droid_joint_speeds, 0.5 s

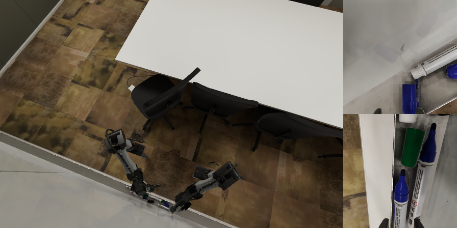R joints 45 88 41 -23 18 -53, 252 -135 38, 45 1 -89, 89 7 45, 25. L joints -39 77 20 8 -18 3, 265 166 39, 68 -15 -72, -46 -85 -26, 33. Camera 92 55 1305, -33 -12 -94, -34 94 0

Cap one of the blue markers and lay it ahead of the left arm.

[-0.01, 0.07, -0.04, 0.11, 0.01, -0.01, 0.74, 0.01, 0.17, -0.05, 0.23, 0.01, 0.02, 0.66]
